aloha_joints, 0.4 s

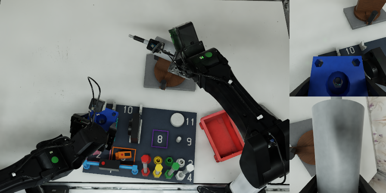R joints 27 102 83 -41 12 -47, 414 -140 158, 55 4 -84, 79 -36 50, 57. L joints -57 63 31 -18 -26 -27, 217 104 113, 70 -26 -67, -35 -94 0, 79. Camera -23 -23 990, 34 0 -94, 1 -100 1
[-0.989, 1.095, 0.547, -0.313, -0.449, -0.470, 0.88, 0.463, 1.780, 1.446, -0.709, 0.210, -0.822, 0.63]

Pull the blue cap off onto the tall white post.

[-0.990, 1.099, 0.543, -0.306, -0.450, -0.475, 0.42, 0.463, 1.780, 1.445, -0.709, 0.210, -0.822, 0.17]
